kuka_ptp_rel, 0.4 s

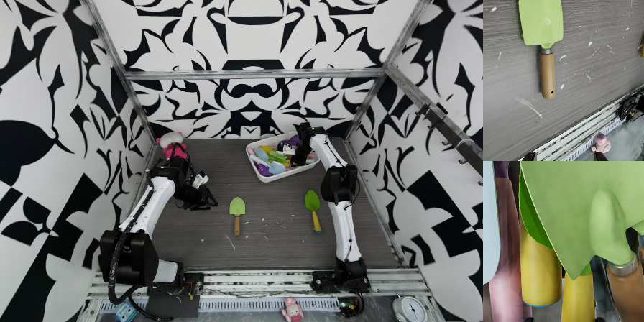R joints 8 147 142 -74 -7 -62, 531 -213 58, 16 15 -97, 93 -36 10, 39. L joints -6 81 67 -72 39 -6, 236 176 173, -1 -63 -77, 0 -77 63, 38. Camera -120 64 884, 63 -1 -78, -1 -100 0

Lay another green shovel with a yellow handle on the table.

R: PTP_REL {A1 0.06, A2 0.49, A3 -1.34, A4 1.88, A5 0.03, A6 0.11}
R: GRIP(39.5)
L: GRIP(37.8)
